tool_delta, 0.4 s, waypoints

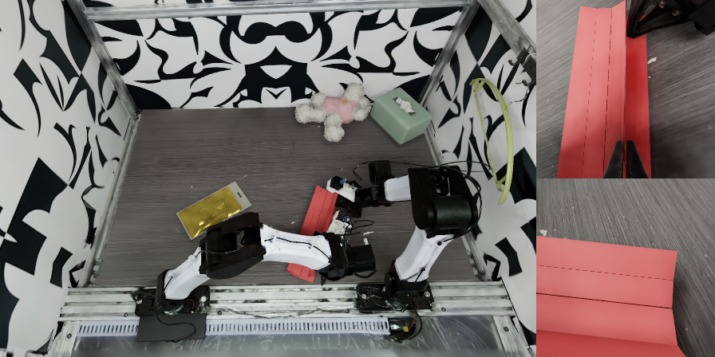R 188 928 497, -73 65 22, 25 -4 97, 0. L 137 893 362, 1 71 71, 89 32 -33, 2. Camera 944, -2 84 54, 100 3 0

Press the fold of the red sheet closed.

R506495476504497503500 L483492528516494514498
